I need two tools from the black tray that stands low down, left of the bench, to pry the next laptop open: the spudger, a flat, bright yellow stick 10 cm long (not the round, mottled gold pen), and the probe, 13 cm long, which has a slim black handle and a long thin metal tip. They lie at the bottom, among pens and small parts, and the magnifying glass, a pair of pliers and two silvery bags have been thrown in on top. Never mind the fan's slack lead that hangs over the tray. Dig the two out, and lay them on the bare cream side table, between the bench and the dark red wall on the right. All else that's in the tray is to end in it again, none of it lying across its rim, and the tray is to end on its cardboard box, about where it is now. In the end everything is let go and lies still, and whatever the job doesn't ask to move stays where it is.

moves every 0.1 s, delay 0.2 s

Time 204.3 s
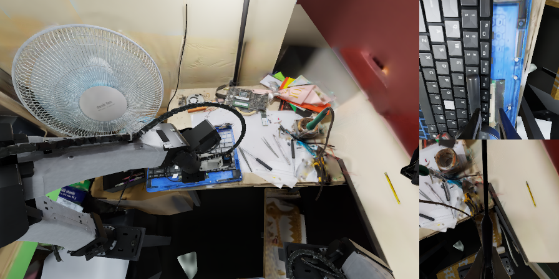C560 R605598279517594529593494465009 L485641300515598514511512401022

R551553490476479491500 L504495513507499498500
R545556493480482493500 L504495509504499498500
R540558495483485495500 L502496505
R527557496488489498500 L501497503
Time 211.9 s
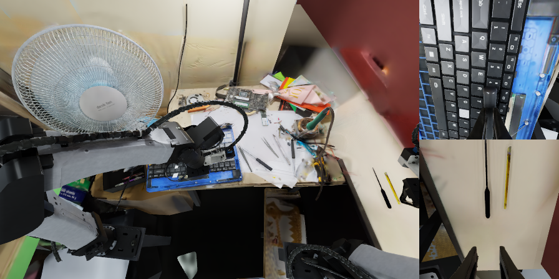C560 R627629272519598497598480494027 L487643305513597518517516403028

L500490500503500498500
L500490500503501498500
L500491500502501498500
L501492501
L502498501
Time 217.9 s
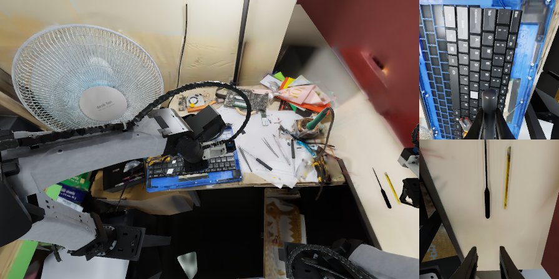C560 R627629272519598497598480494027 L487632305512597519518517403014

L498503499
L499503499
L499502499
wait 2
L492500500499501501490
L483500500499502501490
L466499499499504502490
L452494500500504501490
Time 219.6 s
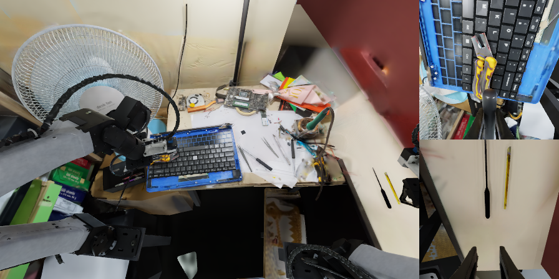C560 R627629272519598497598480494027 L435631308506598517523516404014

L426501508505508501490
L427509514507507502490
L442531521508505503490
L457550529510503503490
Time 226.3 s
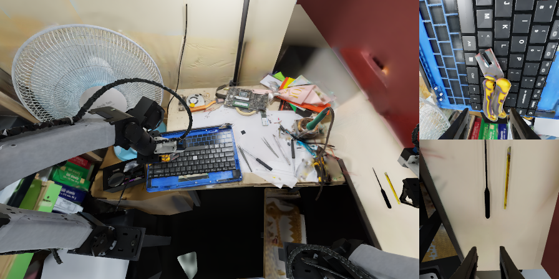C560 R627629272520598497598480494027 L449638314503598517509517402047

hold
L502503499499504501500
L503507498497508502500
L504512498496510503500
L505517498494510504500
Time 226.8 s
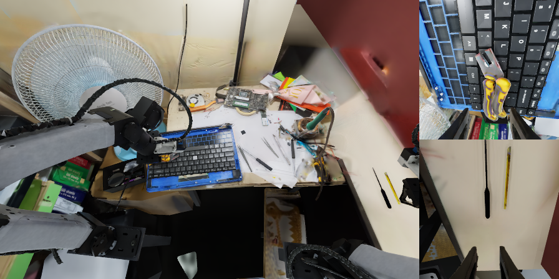C560 R627629272520598497598480494027 L449639314503598517505517402047

L504520499492506504500
L504519501492503504500
L504514504494501503500
L504510505496501502500
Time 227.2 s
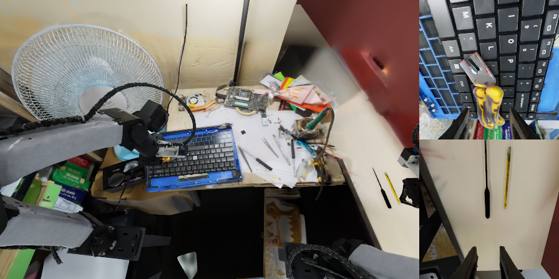C560 R627629272520598497598480494027 L449644313500599510499510401047

L503506503497501501500
L503504503
L503503503499501500460
L503502503499501500460
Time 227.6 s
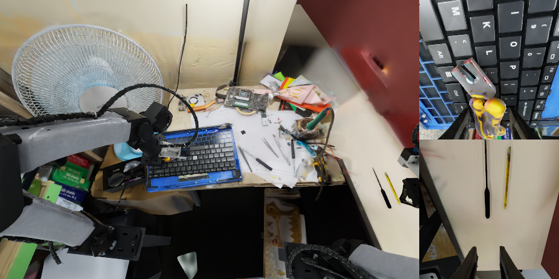C560 R627629272520598497598480494027 L449646313498600508499508400047

L503502502499501500464
L503502502498500500464
L503502502498500500464
L500495497497500501490
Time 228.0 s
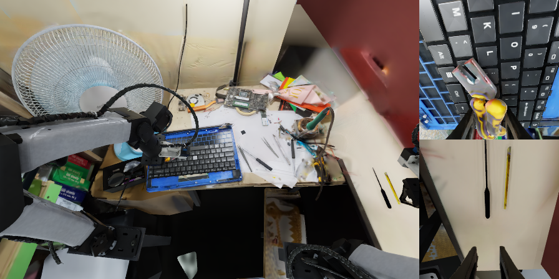C560 R627629272520598497598480494027 L450646314498600508498508400036

L497489490496500502490
L497477489496500501490
L497466490497500501490
L500460496501500499490
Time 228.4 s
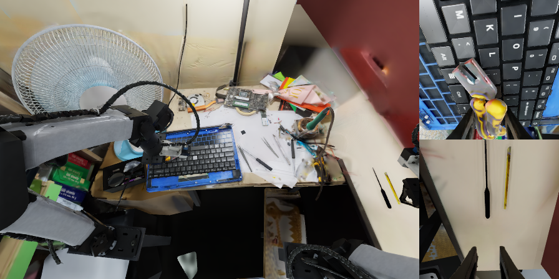C560 R627629272520598497598480494027 L450645313497600505498505400036

L503459501504500497490
L502471499503500498490
L500483496
L498491494
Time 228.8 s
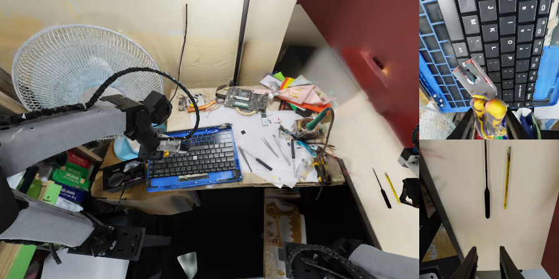C560 R627629272520598497598480494027 L451635315498600508497508400036

L498492494
L498492496
L499492497
L499493498
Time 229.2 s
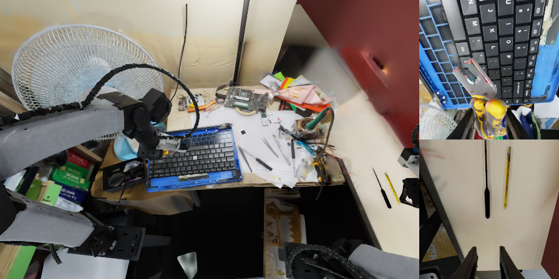C560 R627629272520598497598480494027 L451635314498600507497507400036

L500494498
L500497499
hold
hold
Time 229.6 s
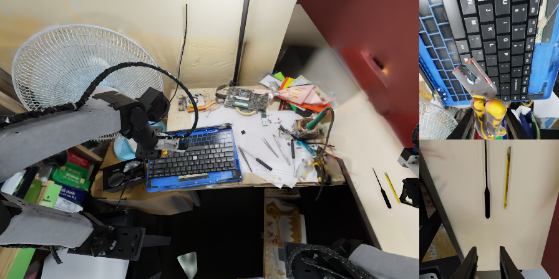C560 R627629272520598497598480494027 L450633313498600508497508400036

hold
L489500499500502499490
L478500498500505499490
L455500494499507500490
L437501491499507500490
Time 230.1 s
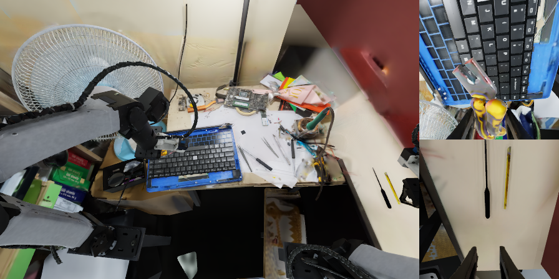C560 R627629272520598497598480494027 L447632313500600508496508400036

L425502490500508500490
L421502489500509500490
L421508493502509501490
L421514498504508501490
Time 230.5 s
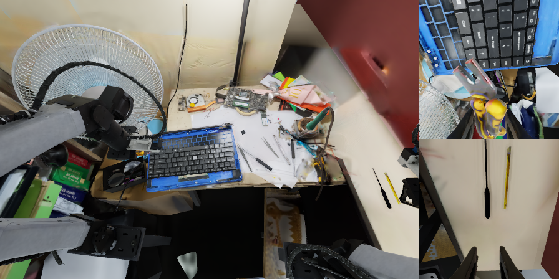C560 R627629272520598497598480494027 L425630312500599510499510401036

L427532504505506502490
L431546512507505503490
L450566516507505503490
L465579518506504503490
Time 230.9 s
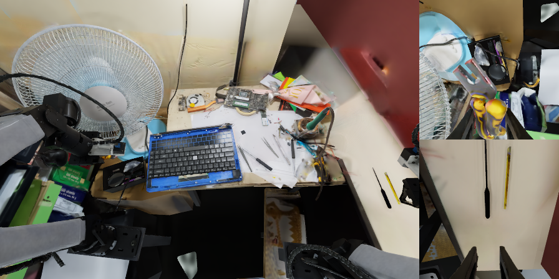C560 R627629272520598497598480494027 L396639311497599513503513401036

L478583517506503502490
L484582517506502502490
L488574514505501501490
L491567511504501501490
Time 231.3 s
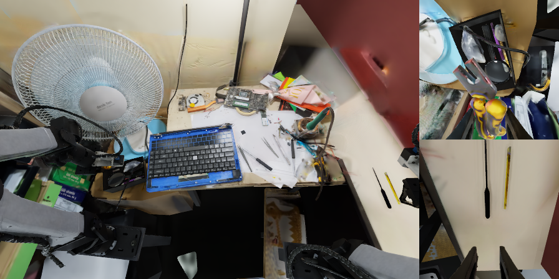C560 R627629272520598497598480494027 L391663311498599511502511401036

L496555507503501500490
L499548502502501499490
L501536498500501499490
L503529494498501498490
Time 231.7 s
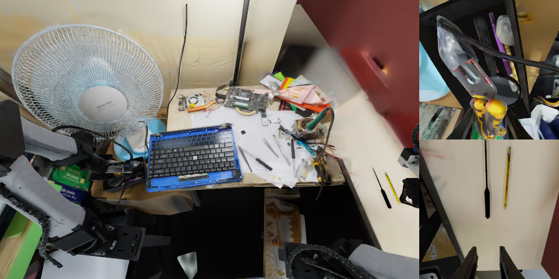C560 R627629272520598497598480494027 L390682313499599510502510401036

L502518495499501498514
L502512496499500499509
L502508496499500499508
L503508493
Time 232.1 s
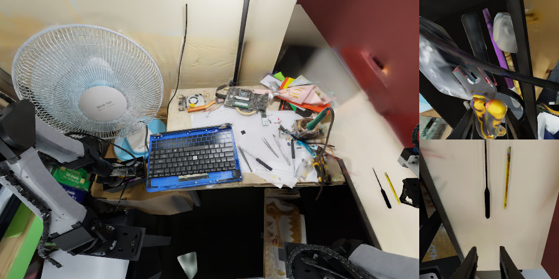C560 R627629272520598497598480494027 L390687313499599510502510401046

L503509491
L504509490498501498500
L505508490498501498500
L504506492
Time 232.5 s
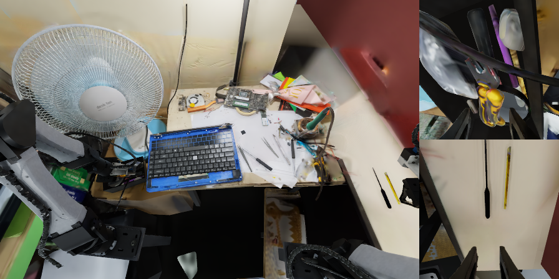C560 R627629272520598497598480494027 L389688313499599511502511401045

L502503494
L501502497
L501501498
L501500498
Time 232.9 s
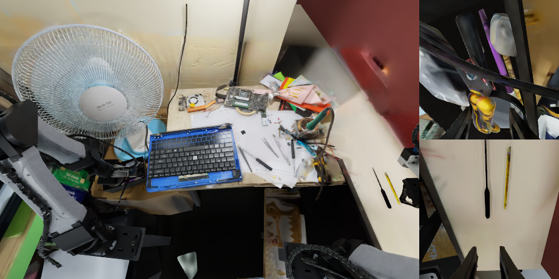C560 R627629272520598497598480494027 L390689312500600510501510400045

hold
hold
hold
hold
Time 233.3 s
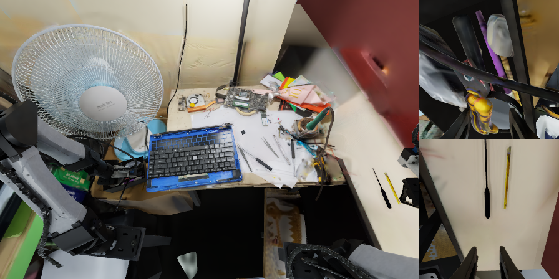C560 R627629272520598497598480494027 L390689311500600509501509400045

L504488491496500498500
L508476481492500496500
L510452477491499496500
L511431478492499497500
L512421482495499498500
L515422482495499498500
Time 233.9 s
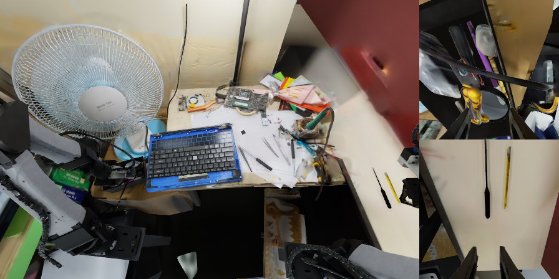C560 R627629272520598497598480494027 L392674308502600506501506400045

L516432483494499498500
L515439488495499498500
L511448492497498499500
L509455495498498500500
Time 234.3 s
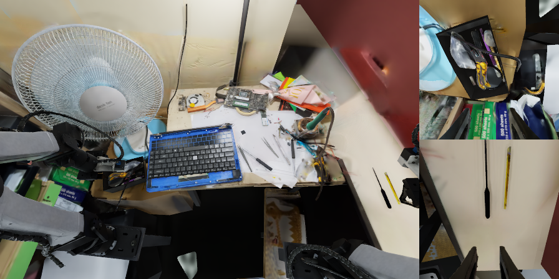C560 R627629272520598497598480494027 L394653307502600507500507400045

L506466499500498501500
L503473503502499501500
L501481503
L500486503
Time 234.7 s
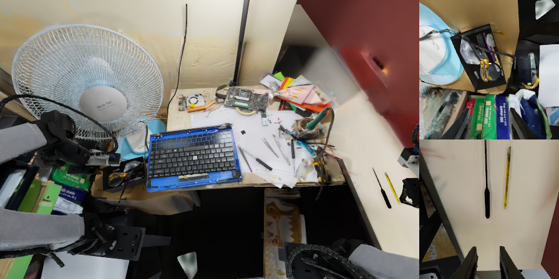C560 R627629272520598497598480494027 L396645307502600507500507400045

L500488503
L500489504502498502500
L499489505502498502500
L499489505503499502500
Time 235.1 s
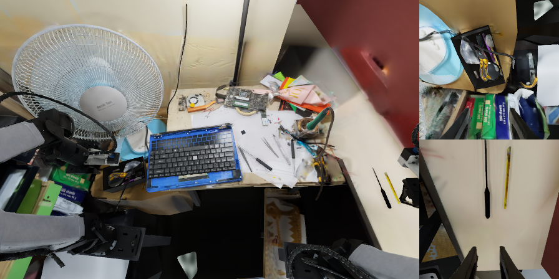C560 R627629272520598497598480494027 L396644306502600507501507400045

L498491505503499502500
L499495502
hold
hold
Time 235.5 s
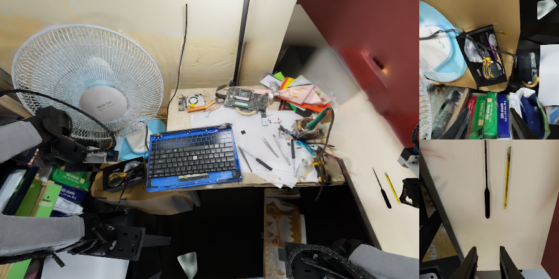C560 R627629272520598497598480494027 L396641307501600510502510400045

hold
hold
hold
hold
hold
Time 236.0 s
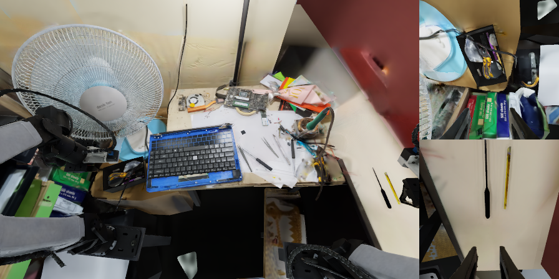C560 R627629272520598497598480494027 L396641307500600509502509400045

hold
hold
hold
hold
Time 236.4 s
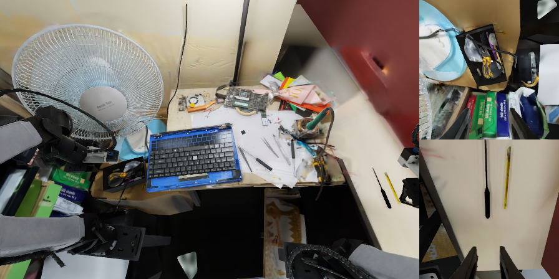C560 R627629272520598497598480494027 L396641307500600509502509400045

hold
hold
hold
hold
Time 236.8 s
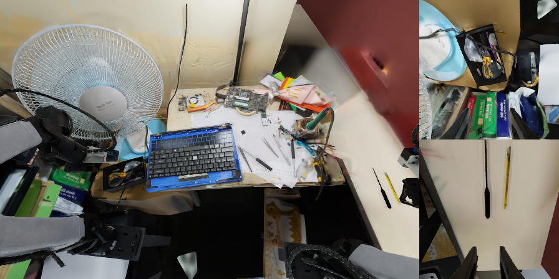C560 R627629272520598497598480494027 L396641307500600509502509400045

done
